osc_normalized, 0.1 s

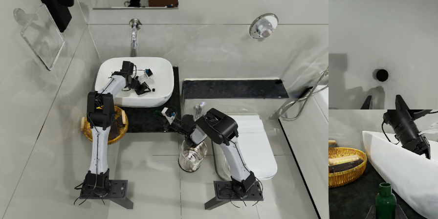R 362 67 88, 52 86 0, 85 -51 12, 22. L 552 134 78, 32 -61 -73, -88 -47 1, 29. Camera -151 20 905, 56 1 -83, 1 -100 -1

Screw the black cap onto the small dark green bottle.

[0.000, 0.000, 0.000, 0.000, 0.000, 0.000, 0.77, 0.016, -0.023, -0.023, 0.000, 0.000, 0.000, 0.38]
